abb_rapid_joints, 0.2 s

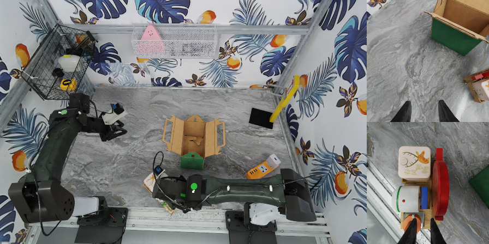R joints 84 82 60 -44 17 31, 84 21 141, 33 36 -87, 76 -65 1, 18. L joints 6 78 72 -63 40 58, 299 226 233, 34 -61 -72, -86 -50 1, 35. Camera -116 -43 903, 56 3 -83, 3 -100 -1
T_ROB_R: MoveAbsJ [84.2,82.1,60.4,-43.8,17.4,31.1], vmax, fine, tool0;
T_ROB_R: g_MoveTo 18.0;
T_ROB_L: MoveAbsJ [6.3,77.9,72.4,-63.2,40.1,57.8], vmax, fine, tool0;
T_ROB_L: g_MoveTo 35.2;

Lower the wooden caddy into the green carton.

T_ROB_R: MoveAbsJ [83.6,83.4,61.5,-43.5,17.1,30.8], vmax, fine, tool0;
T_ROB_R: g_MoveTo 17.7;
T_ROB_L: MoveAbsJ [6.2,77.9,72.4,-63.2,40.1,57.8], vmax, fine, tool0;
T_ROB_L: g_MoveTo 35.6;
